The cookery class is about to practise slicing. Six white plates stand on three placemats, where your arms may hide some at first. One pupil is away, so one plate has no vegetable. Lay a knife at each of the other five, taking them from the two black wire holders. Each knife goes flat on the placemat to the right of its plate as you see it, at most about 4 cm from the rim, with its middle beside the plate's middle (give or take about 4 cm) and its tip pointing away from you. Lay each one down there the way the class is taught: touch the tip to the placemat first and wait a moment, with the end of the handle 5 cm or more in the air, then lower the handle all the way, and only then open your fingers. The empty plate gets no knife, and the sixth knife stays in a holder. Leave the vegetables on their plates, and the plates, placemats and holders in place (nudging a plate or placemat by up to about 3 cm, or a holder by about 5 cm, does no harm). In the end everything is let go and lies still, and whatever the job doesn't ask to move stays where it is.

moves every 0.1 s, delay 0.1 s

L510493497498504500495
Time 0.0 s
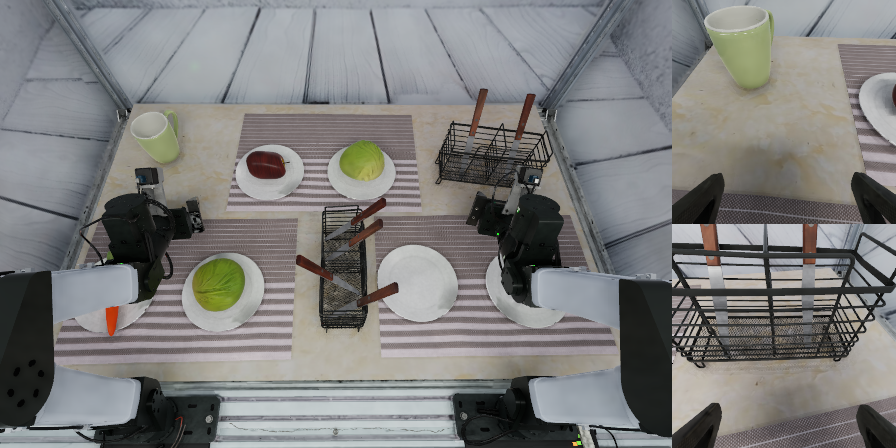C562 R587656351519542589598498480092 L416660350489548587599502511093

L521486495496508500495
L536474491493515500492
L546462490493520500492
L551460487490523500492
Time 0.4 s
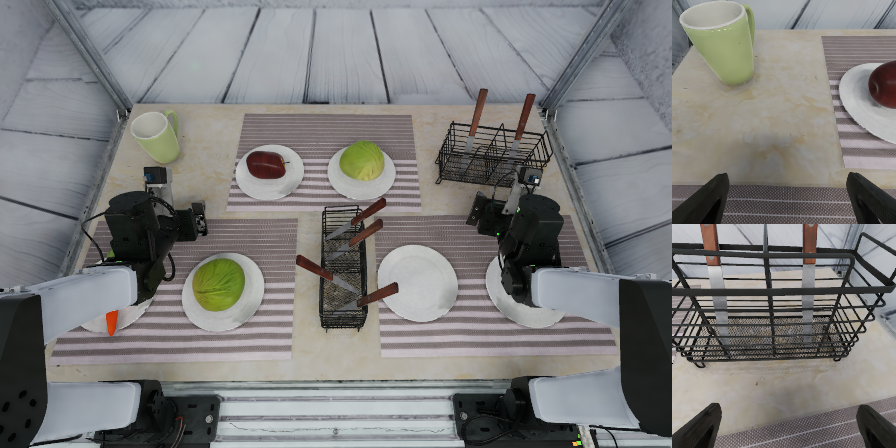C562 R587656351519542589598498480092 L425654348499552585600502500082

L552466481487524501492
L552474476484524502492
L551477472483524503492
L551476471483524504492
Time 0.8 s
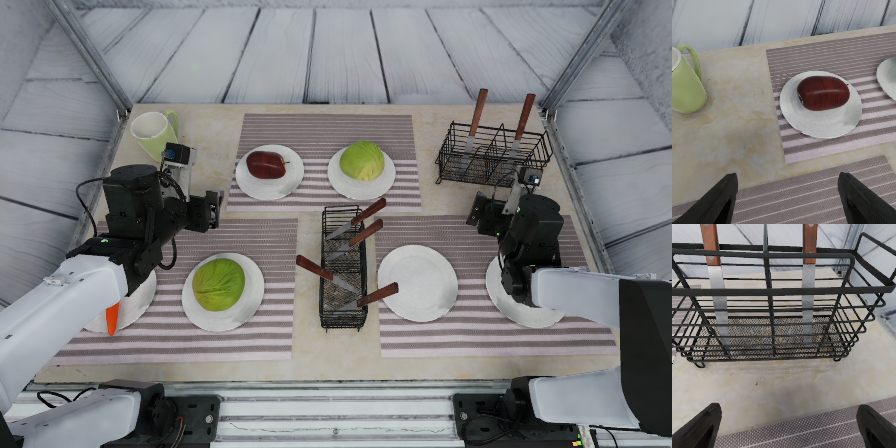C562 R587656351519542589598498480092 L440643345516558580598502479072

L549473470484524505492
L544475470486522505492
L539478470487520505492
L530486473488516505492
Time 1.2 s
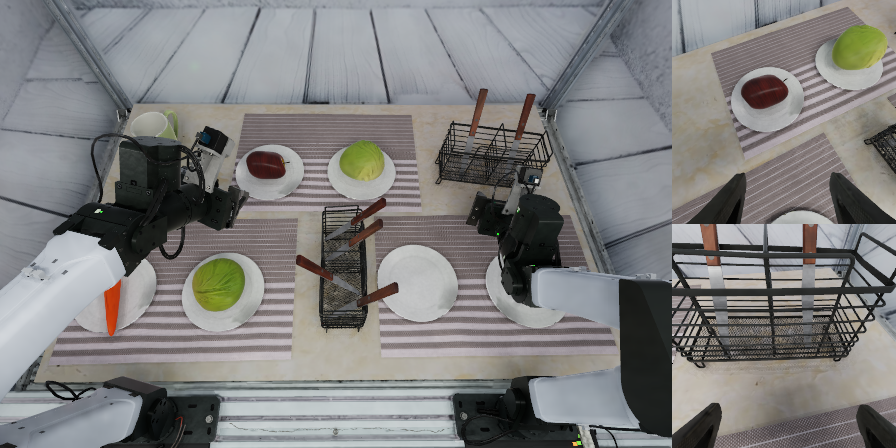C562 R587656351519542589598498480092 L458632338532569565589502454058

L529488474489516505492
L531488475489517506492
L528488477491516505492
L530485477491517505492
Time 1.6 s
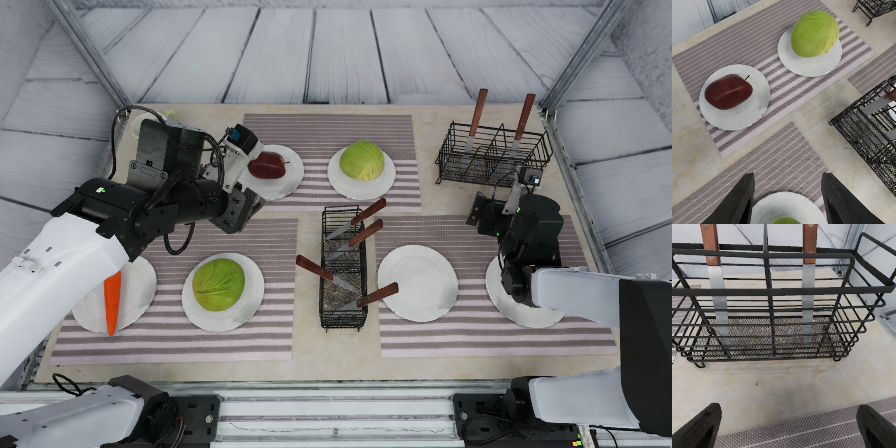C562 R587656351519542589598498480092 L468627332538576553579502439046

L530486474491517506494
L526487477492515505500
L528488474492516506500
L528489472492517507500
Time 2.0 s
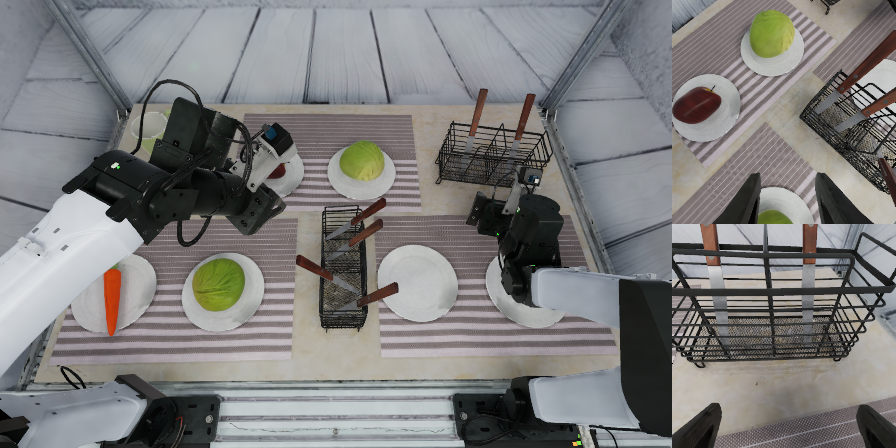C562 R587656351519542589598498480092 L477623327541580543570502428041

L524490476493515506500
L525491473493516506500
L525492471492517507500
L523492475493515507500
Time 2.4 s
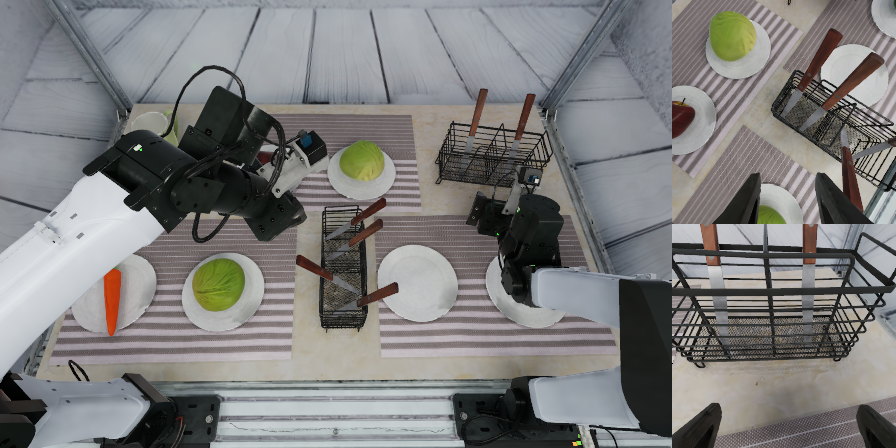C562 R587656351519542589598498480092 L487619320542585531557502418041

L526493473494516507500
L526495470494517508500
L522496473494515507500
L523497472495515508500
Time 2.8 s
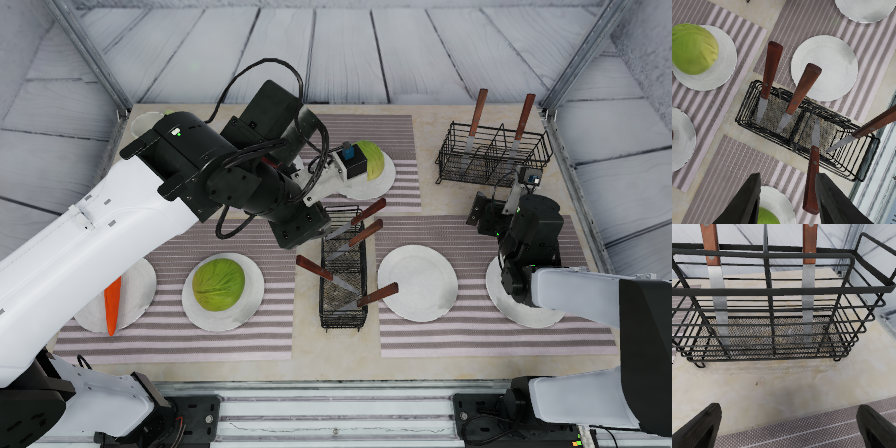C562 R587656351519542589598498480092 L497617313541589520542501409041

L523499471495515509500
L522499474496514508500
L524502473497515509500
L521503474497514510500
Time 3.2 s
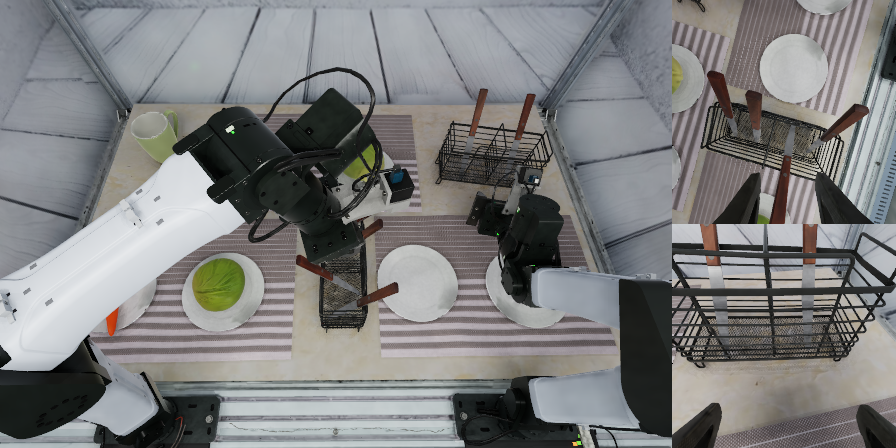C562 R587656351519542589598498480092 L509616304538592510525500403041

L518503477498513509500
L514504480498511508500
L508504483498509508500
L507503486499508507500
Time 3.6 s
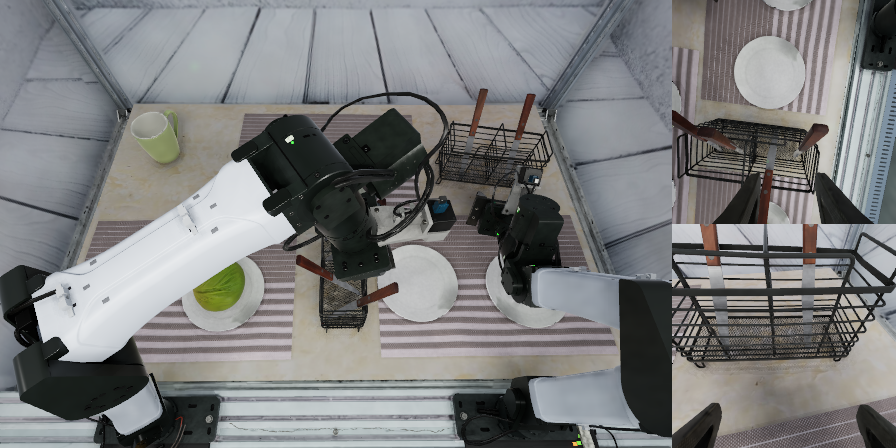C562 R587656351519542589598498480092 L516617298533594504513500401041

L506503488499506506500
L501503492499504505500
L500502493499504504500
L500501494499503504500
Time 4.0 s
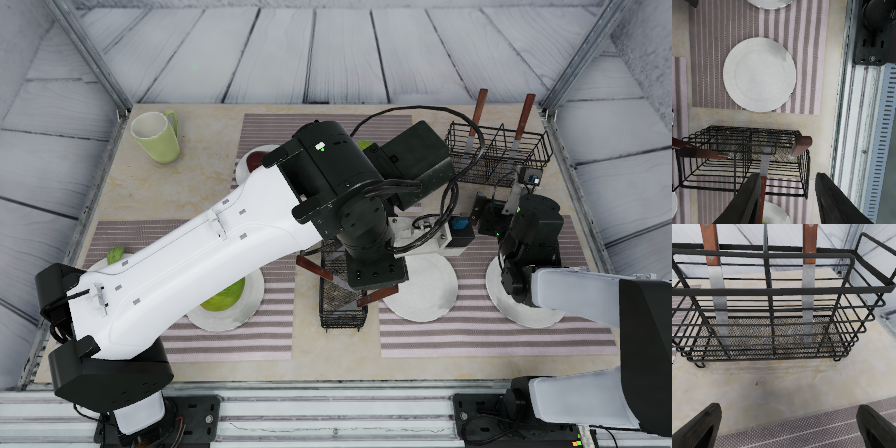C562 R587656351519542589598498480092 L519618295530595502507500400041

L502501493499504503500
L503502493499504504500
L503503492499504504500
L502503494499503504500
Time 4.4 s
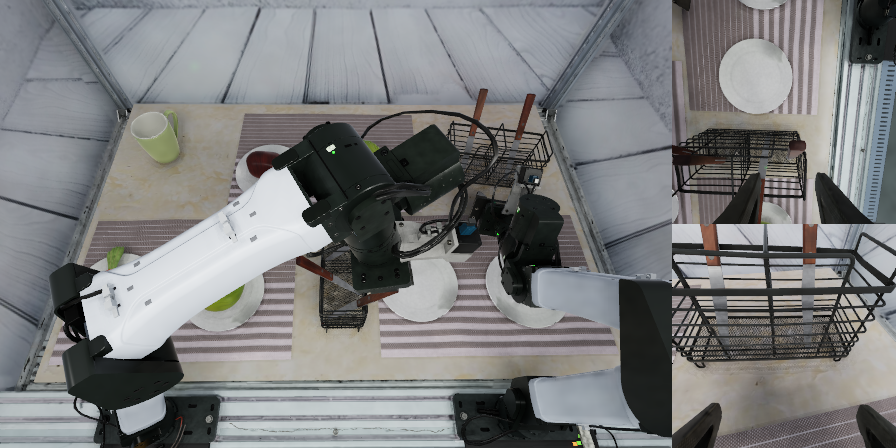C562 R587656351519542589598498480092 L521618294529596501504500400041

L499502495499502503500
L497502497499502503500
L496500498
L497500498
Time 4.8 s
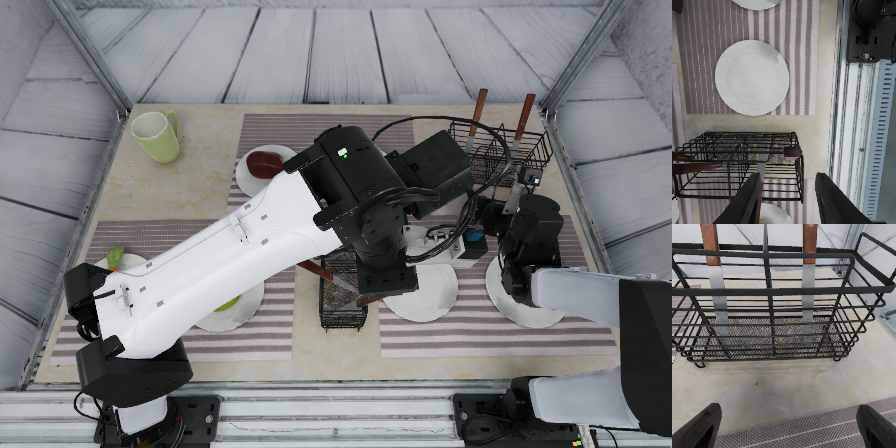C562 R587656351519542589598498480092 L522619293528596501503500400041

L497501498
L497501498
L497501499
L498501499
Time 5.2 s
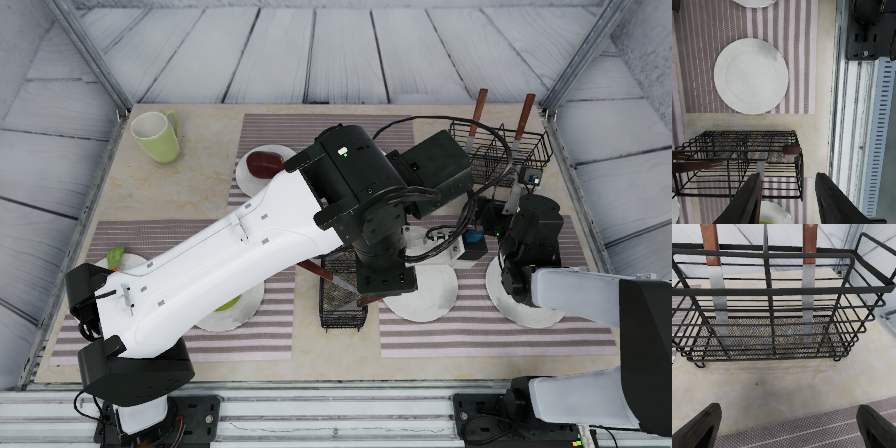C562 R587656351519542589598498480092 L521619293527596500502499400041

hold
hold
hold
hold
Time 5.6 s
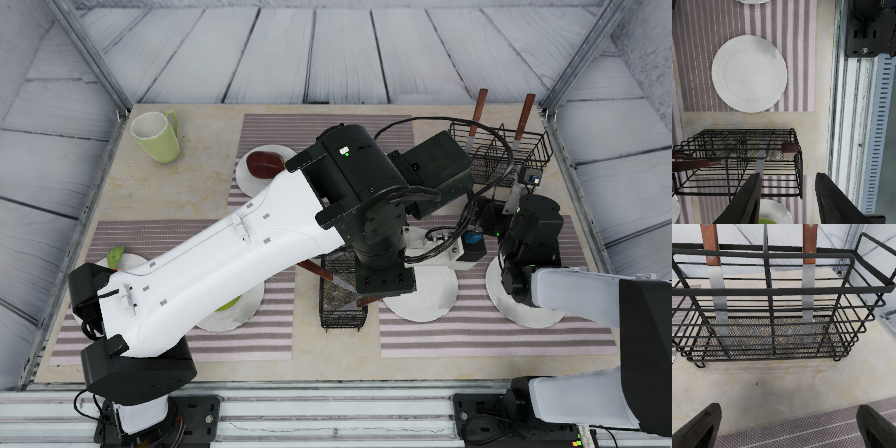C562 R587656351519542589598498480092 L521619292526597500501499400041

hold
L502506500501499502500
L504512499501499504500
L504513499500499504500
L504515500500499504500
L503513501500498504500
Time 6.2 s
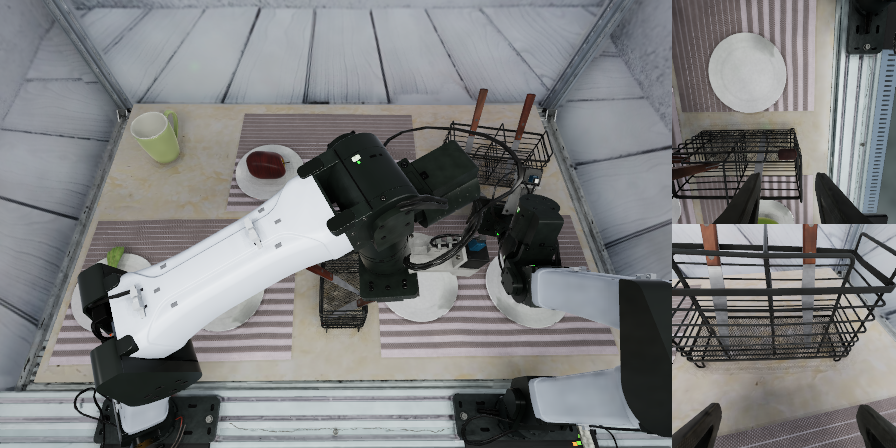C562 R587656351519542589598498480092 L522621292523597500500500400041

L503512501500498504500
L503513500499498504500
L503513500499498504500
L502510500500498503500
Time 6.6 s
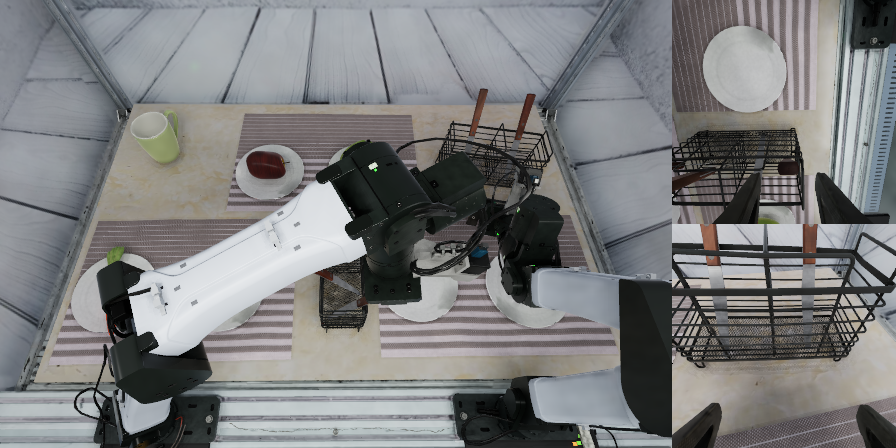C562 R587656351519542589598498480092 L523625292519598500499500400041

L502508499500498503500
L501506499500497502500
L501505500500497502500
L500503501500497501500
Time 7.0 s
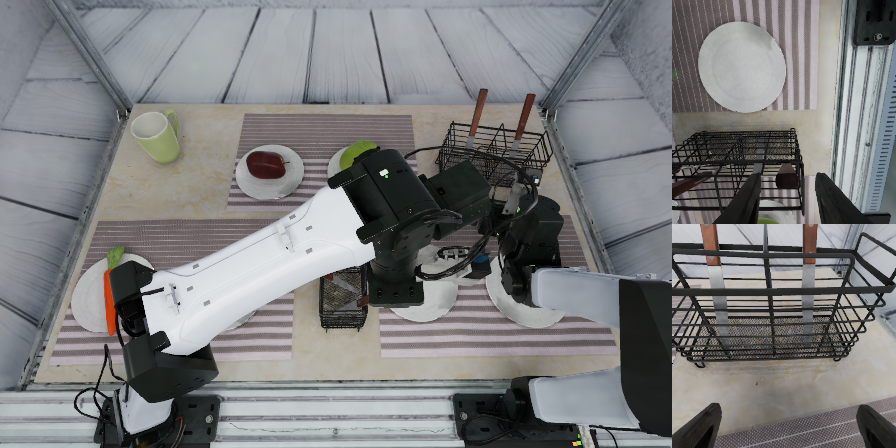C562 R587656351519542589598498480092 L523627291517599500499500400041

L500502501
hold
hold
hold
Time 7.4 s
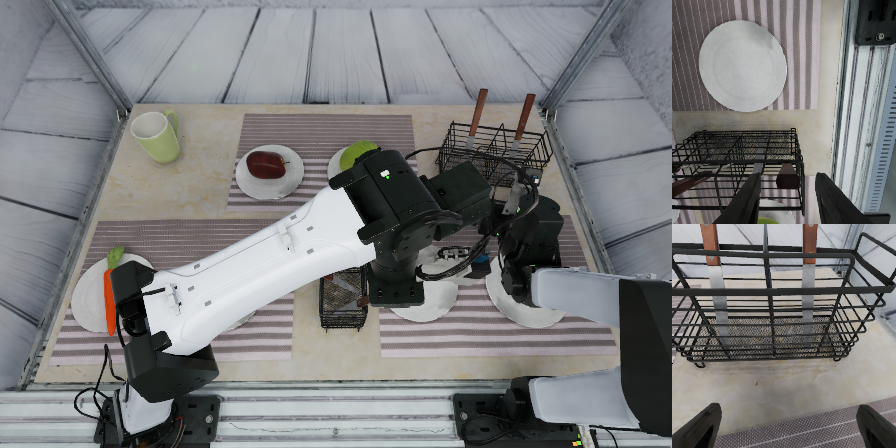C562 R587656351519543589598498480092 L523627292516599500500500400041

R500500500500500500495 L500501500499499500495
R500500500500500500495 L500501500499499500495
R500500500500500500492 L500500500500500500492
R500500500500500500492 L500500500500500500492
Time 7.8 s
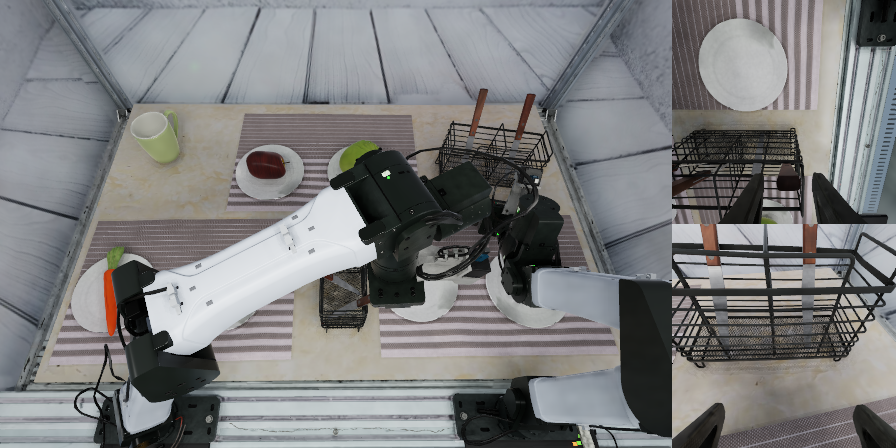C562 R587656351519543589598498480085 L523627292516599500501500400033

R500500500500500500492 L500500500500500500492
R500500500500500500492 L500500500500500500492
R500500500500500500492 L500500500500500500492
R500500500500500500492 L500500500500500500492
